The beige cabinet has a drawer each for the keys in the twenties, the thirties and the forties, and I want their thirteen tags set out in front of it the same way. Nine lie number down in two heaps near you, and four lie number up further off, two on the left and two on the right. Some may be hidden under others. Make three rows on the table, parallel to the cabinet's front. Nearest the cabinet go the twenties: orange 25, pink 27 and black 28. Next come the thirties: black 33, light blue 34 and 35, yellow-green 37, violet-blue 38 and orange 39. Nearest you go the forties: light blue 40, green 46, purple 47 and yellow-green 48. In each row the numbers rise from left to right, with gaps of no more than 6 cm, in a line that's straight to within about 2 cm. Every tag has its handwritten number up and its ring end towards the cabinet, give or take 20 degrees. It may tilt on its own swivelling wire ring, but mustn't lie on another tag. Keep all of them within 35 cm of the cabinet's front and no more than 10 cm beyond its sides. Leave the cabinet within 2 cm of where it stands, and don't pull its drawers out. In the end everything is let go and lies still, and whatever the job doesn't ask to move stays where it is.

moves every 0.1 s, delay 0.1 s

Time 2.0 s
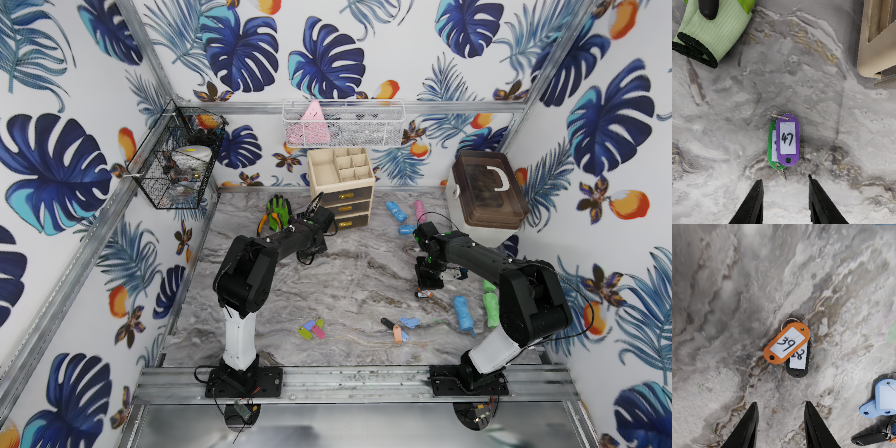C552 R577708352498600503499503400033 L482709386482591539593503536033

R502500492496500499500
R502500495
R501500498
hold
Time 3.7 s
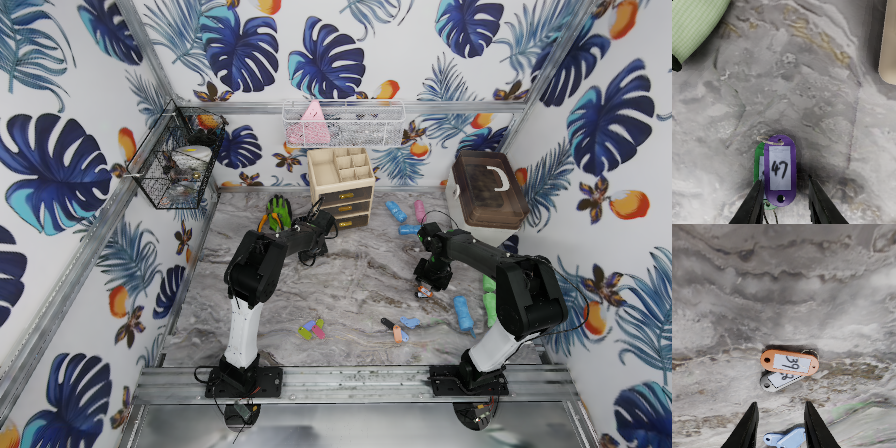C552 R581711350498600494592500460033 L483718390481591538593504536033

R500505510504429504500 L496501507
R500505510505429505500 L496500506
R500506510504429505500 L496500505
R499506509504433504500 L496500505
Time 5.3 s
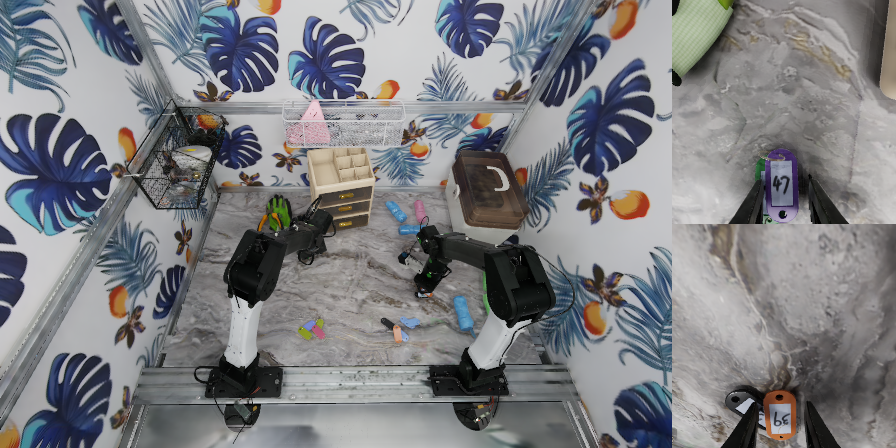C552 R582719353499600494568505573033 L482718392482590539593503536033

R499506498
R499505498
R499505498
R499504498
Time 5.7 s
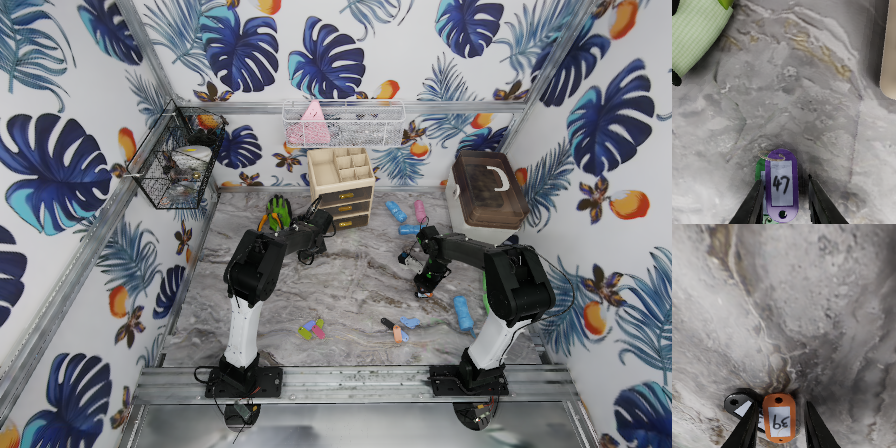C552 R582720352499600495567505574033 L482718392482590539593503536033

R499503500
R499502500
R499502500
R499502500
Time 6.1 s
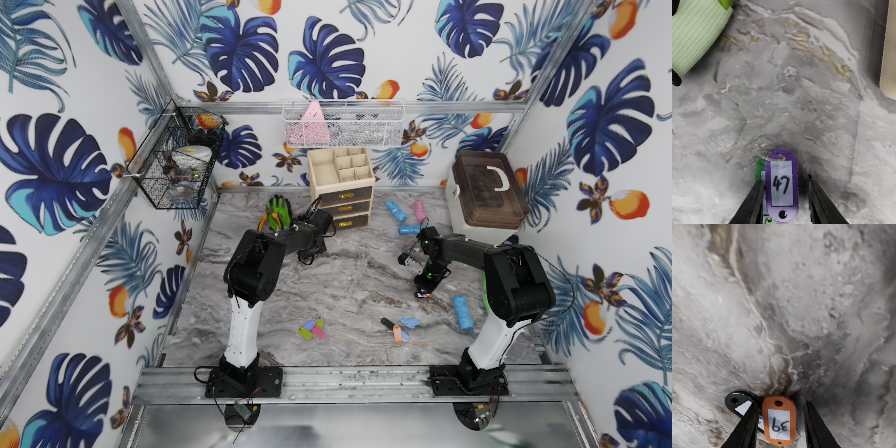C552 R582720352499600495567505574033 L482718392482590539593503536033

hold
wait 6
R499502499500500501480 L500501499500500500481
R499502499500500501480 L500501499500500500481
R501501501501500500490 L500501499500500500490
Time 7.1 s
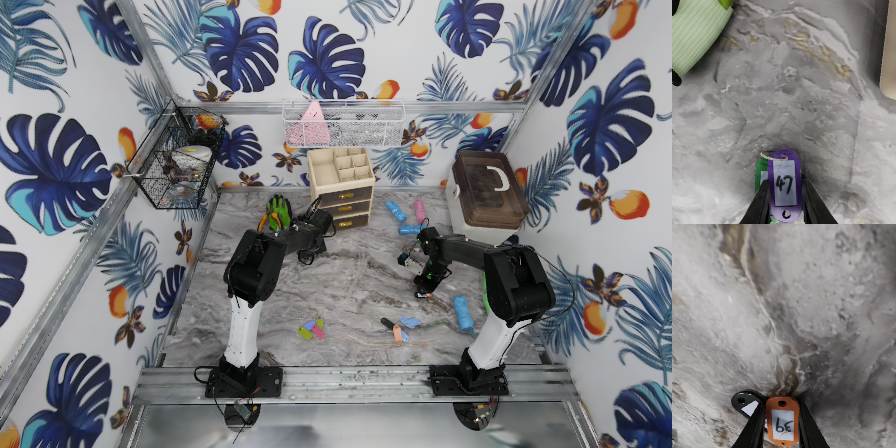C552 R581720351496600493567508574021 L482718392482590539593503536020

R503501502501500498494 L499501499500500500494
R503489502501500498494 L499487499500499500494
R503477502501500498494 L500474499500500500494
R498468506502494498490 L517465483500500500504
R493459508502488498504 L535457470502501500500
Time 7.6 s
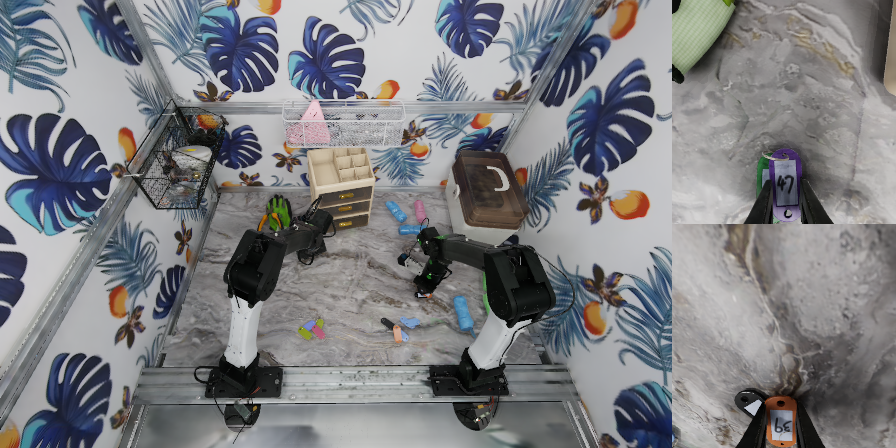C552 R581719351496600492566508575021 L481718390481591536593505536020

R487462511504475497500 L554458456505503499500
R482471508503463497500 L563463448507503499500
R483481504502463496500 L560474444507502500500
R487486504501468496500 L552484442506500502500
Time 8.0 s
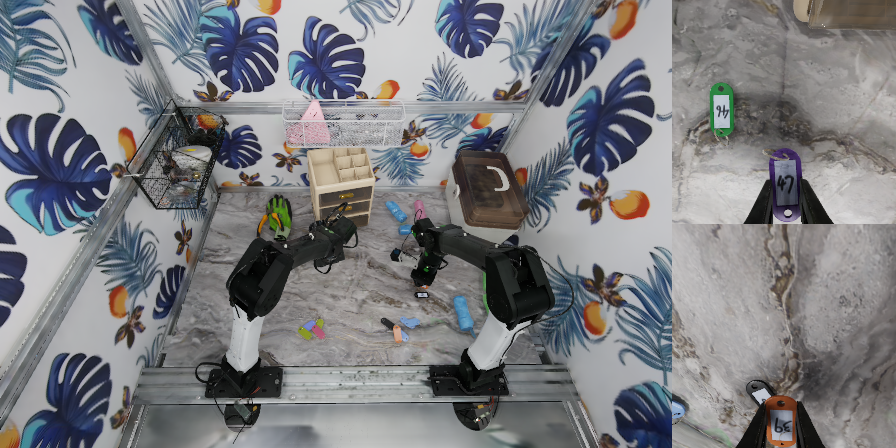C552 R575712355498600496542504590021 L504710375486590541596503527020

R494490503500480496500 L549487444506499503500
R499492501499489496500 L550487445506498502500
R502492500499494497500 L551489449507498502500
R502491500499497497500 L551494452507498502500
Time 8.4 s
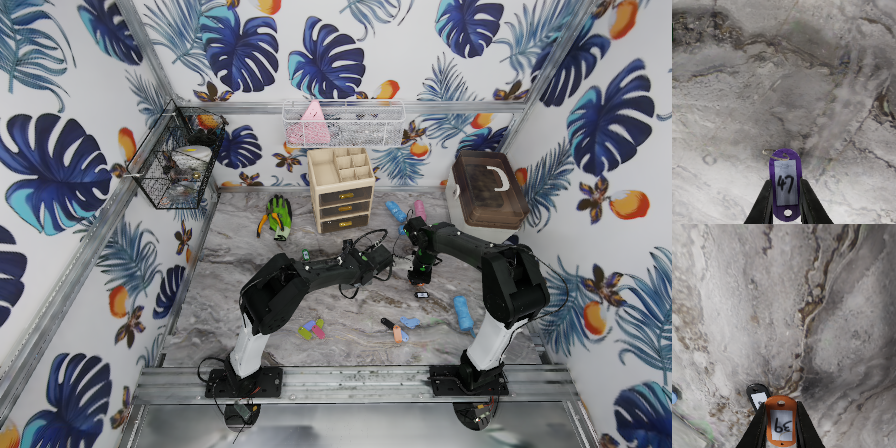C552 R573712356499600496528504596021 L524708355488588545598502521020

R502491501500498498490 L538505460505497503500
R502491501 L527511469504496503500
R501493501500499498504 L510514485504495503500
R501495500 L501515497504495502500
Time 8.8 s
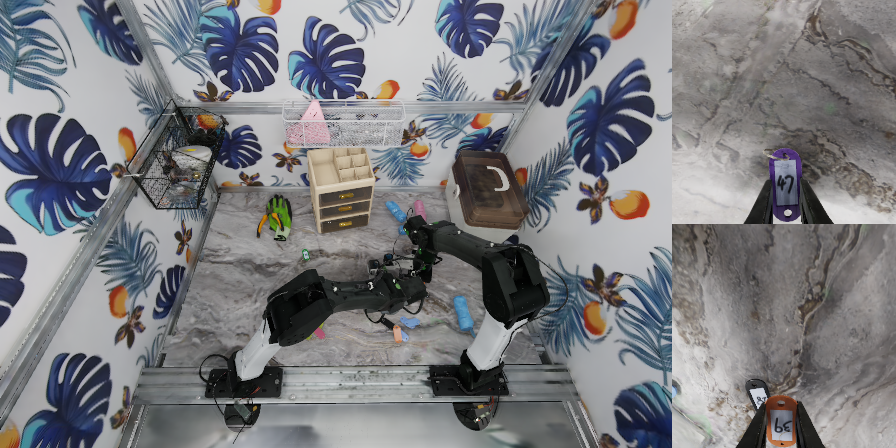C552 R573710356501600496526504596021 L538714342488587547598503519020

R500497499 L497511504504496501500
R501499499 L497509505504497501500
L497506505504498501500
L497502504504498501500
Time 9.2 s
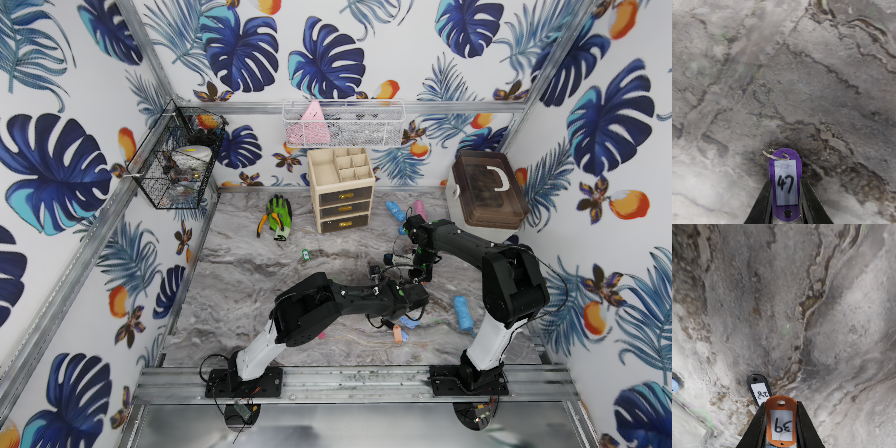C552 R573710356502600496526504597021 L538717342487587547598503522020

L496499504503498501500
L496498505503498502500
L496498504503498502500
L496498504503499502500
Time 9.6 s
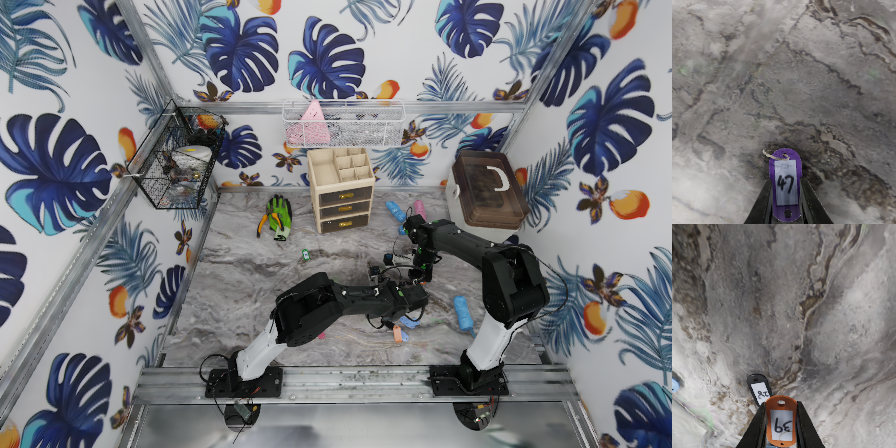C552 R573710356502600496526504597021 L538718342487587548597502522020

L496498503502499502500
L497498503
L498499501
hold
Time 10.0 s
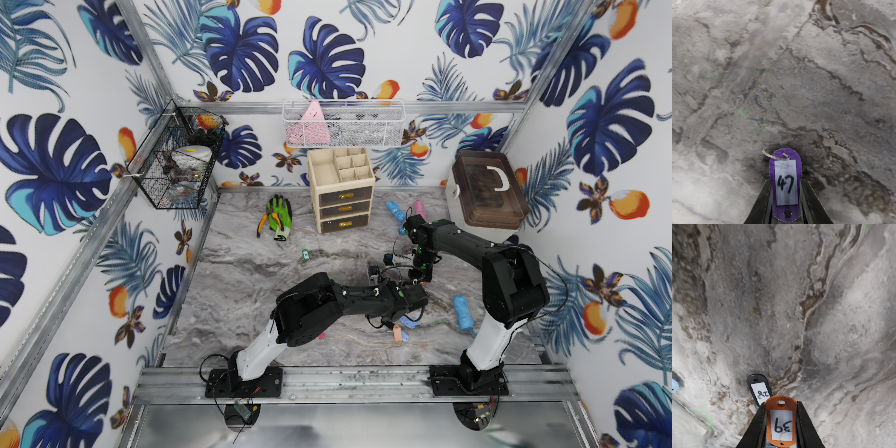C552 R573710356502600496526504597021 L537718343485586549597503523020

hold
L501498500
L502498500
L502498500
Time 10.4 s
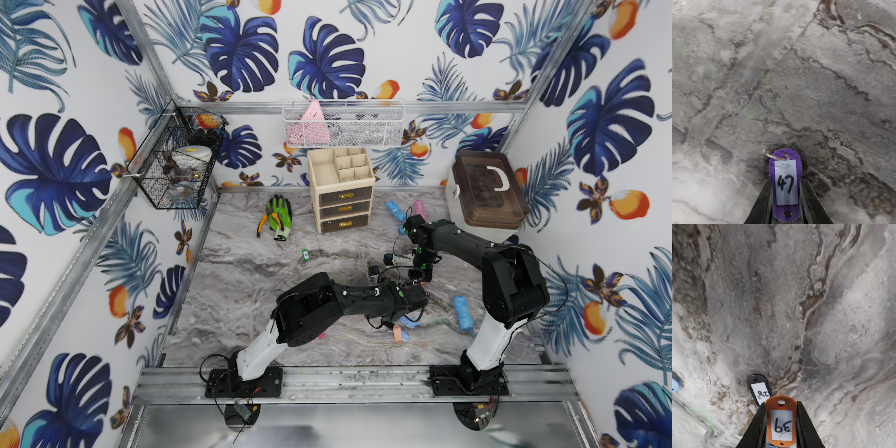C552 R573710356502600496526504597021 L537717343484586549597504523020

hold
hold
hold
hold
L500500500500500500514
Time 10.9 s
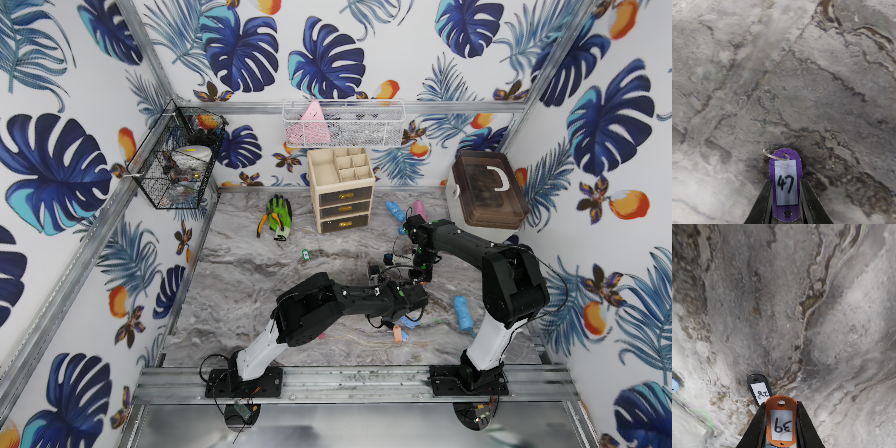C552 R573710356502600496526504597021 L537717343485586549597504523020

L500499500500500500513
L500487500500500500509
L499474501
R494499502500491500500 L481469515499500499500
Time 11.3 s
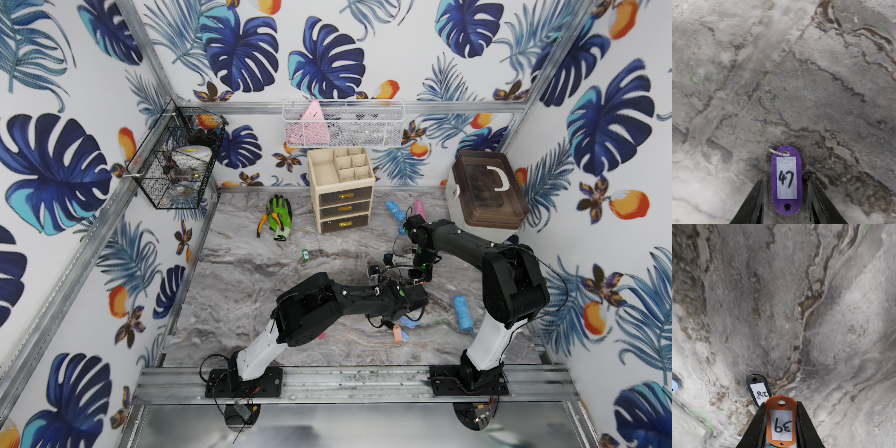C552 R573709356502600496526503597021 L537716343484586549597505523032

R488499504500481499500 L463467529498499498500
R480499508501464498500 L443472544495498497500
R475499512502450497500 L437478552493499495500
R474502513501440496500 L440489551491501494500
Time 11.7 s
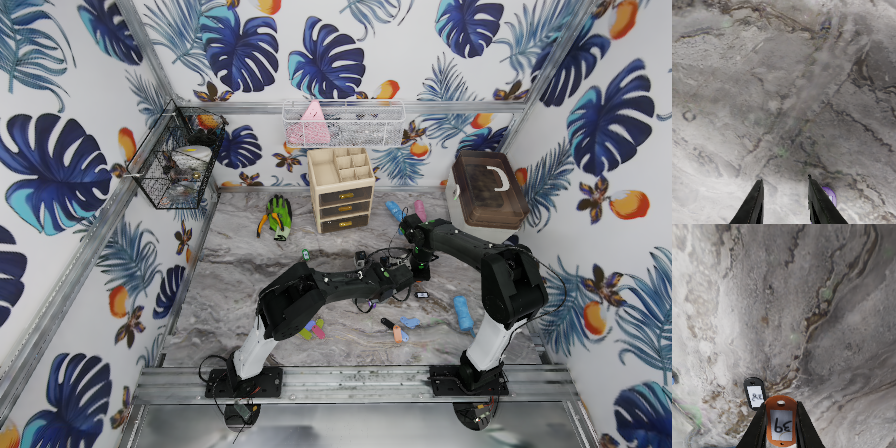C552 R568708358502600500499500600021 L520708356480587545595506531032

R477505512500435495500 L445496548490503494500
R478508512500434494500 L449498546490505493500
R477510512501434494500 L450496547491506492500
R480514511501446495500 L452494545492506492500
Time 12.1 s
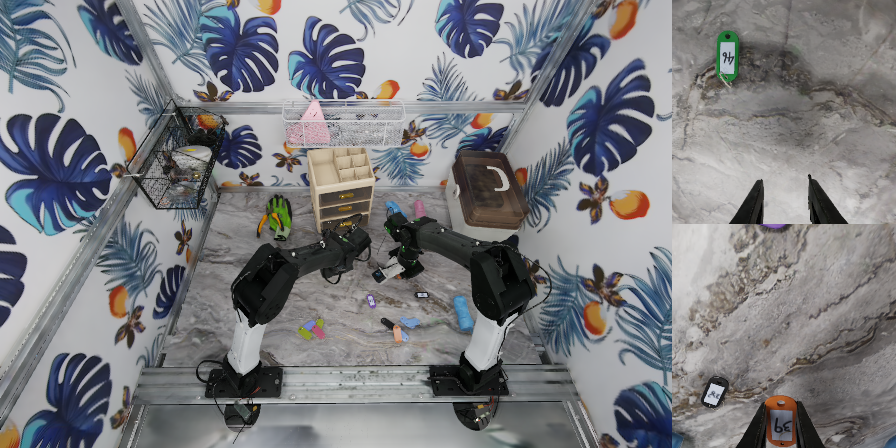C552 R561708360504600504440500580021 L497710372479592533593509536032

R483518511500458496500 L455492544494506491500
R490521510500474497500 L471490537496507492500
R493523509500485497500 L481494529497508493500
R496522506500492498500 L495501513497508496500
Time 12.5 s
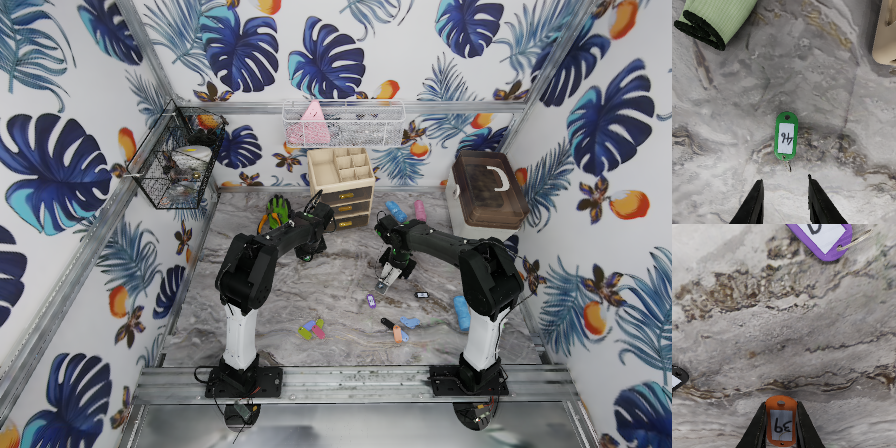C552 R557713362504600506418500557021 L479707386483594529592505538032

R498522503499495498500 L505504502497508497500
R500521499499497497500 L509503498498507497500
R500520498498498497500 L509501499499505496500
R501517497498498497500 L509500500499504496500
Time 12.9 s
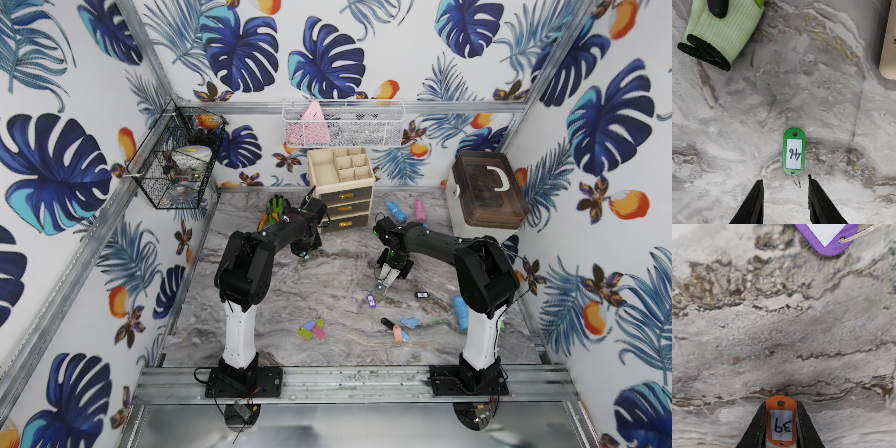C552 R556716364503600507416499555021 L479708387484595527594506534032

R500514498498498497500 L508500500500503497500
R501513497497498497500 L506500501500503497500
R501512496497499497500 L505500501
R501512496497499497500 L504499502
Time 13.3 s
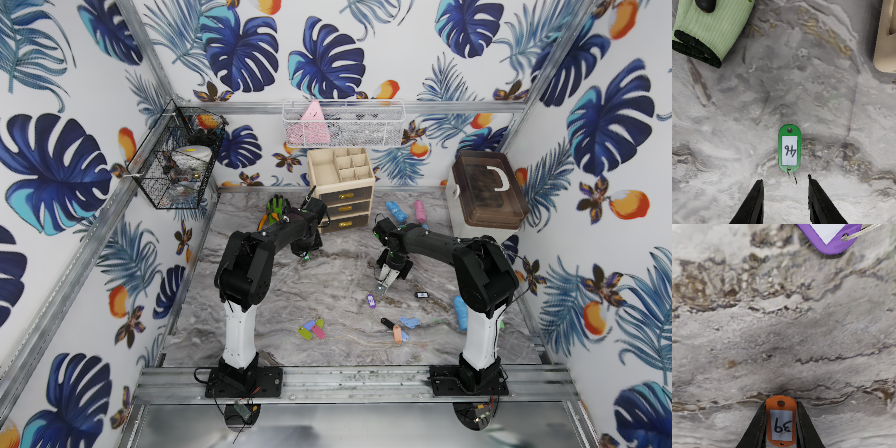C552 R556717364503600508416498554021 L480708386487596526595504532032

R502511496497499497500 L503499502
R502510496497499497500 L501499502
R501505498
R501502499
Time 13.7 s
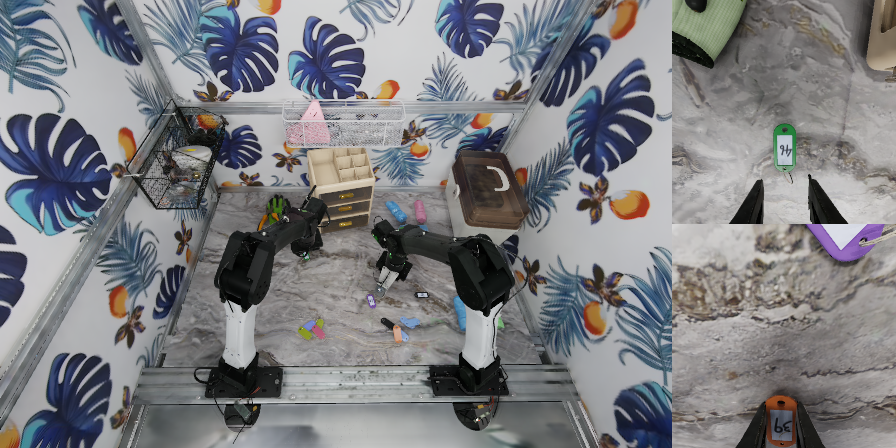C552 R556720363505600505415501553021 L481708387489596527595503531032

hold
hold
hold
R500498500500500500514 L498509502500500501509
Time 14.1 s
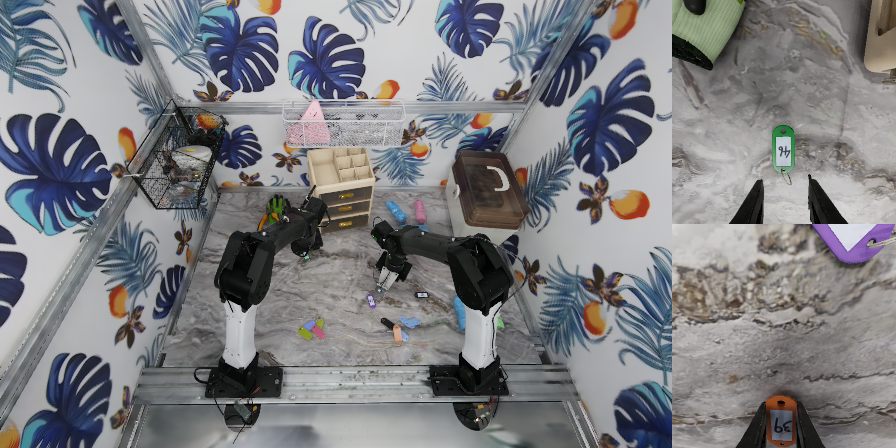C552 R556720363505600505415502553021 L481708387489596527595502531032

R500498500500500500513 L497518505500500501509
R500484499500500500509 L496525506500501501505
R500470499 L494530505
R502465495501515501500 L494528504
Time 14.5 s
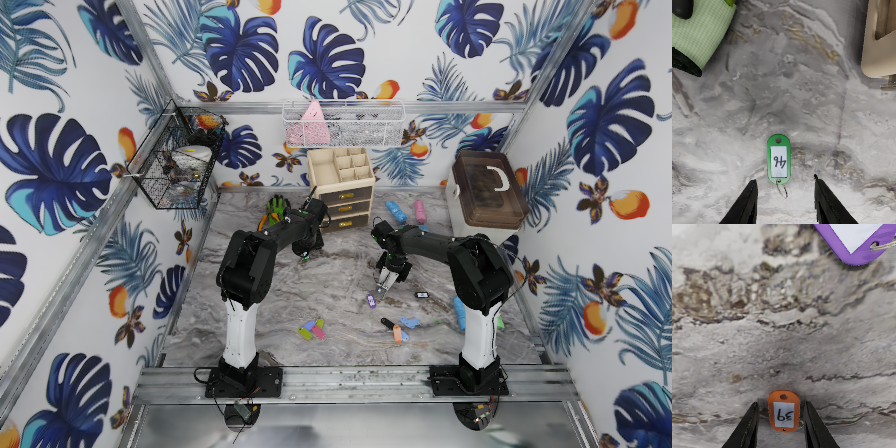C552 R556718363506600504415504553032 L481712388489595528595502530041

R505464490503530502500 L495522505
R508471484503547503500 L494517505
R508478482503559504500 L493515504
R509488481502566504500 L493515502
